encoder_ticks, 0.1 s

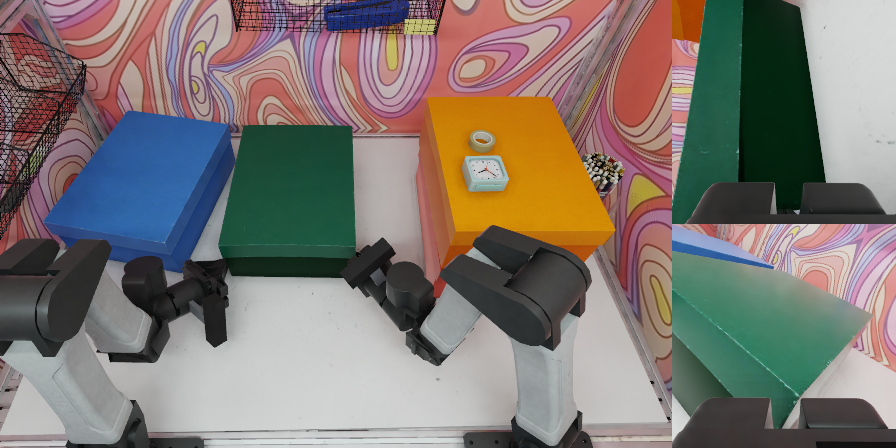R joints 42 116 28 78 11 -19, 354 -51 45, 85 50 -15, 52 -78 35, 0. L joints -1 104 14 63 41 95, 351 216 39, 65 -68 -34, -39 8 -92, 0. Camera -110 3 768, 60 -1 -80, -2 -100 1
2527,3364,2369,2939,2176,1835,0,2031,3230,2210,2765,2515,3134,0

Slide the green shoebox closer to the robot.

2543,3342,2361,2943,2111,1834,0,2021,3223,2204,2772,2600,3137,0
